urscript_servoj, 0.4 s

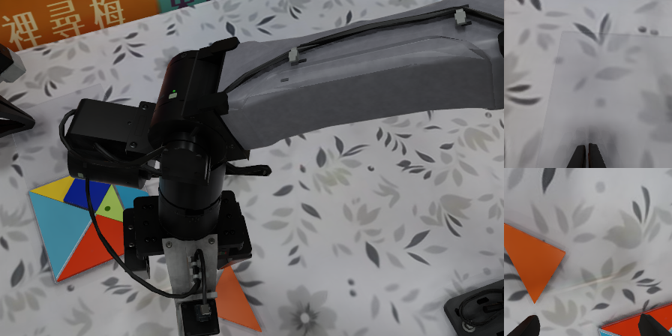R joints 64 114 90 -59 -8 -108, 155 66 69, -8 17 -98, 15 98 16, 76. L joints 5 135 99 -48 49 81, 466 224 16, 12 -73 -67, -98 -18 1, 4. Camera -77 72 608, 51 -19 -84, -33 -94 1
servoj([1.1098, 1.9907, 1.5764, -1.0304, -0.1348, -1.8776]) # right
rq_move(43) # right
servoj([0.0854, 2.3493, 1.7245, -0.8293, 0.8484, 1.4138]) # left
rq_move(243) # left

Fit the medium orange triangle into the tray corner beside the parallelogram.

servoj([1.1324, 1.9574, 1.5101, -1.0832, -0.1638, -2.0506]) # right
servoj([0.0852, 2.3533, 1.7250, -0.8381, 0.8314, 1.4128]) # left
rq_move(242) # left
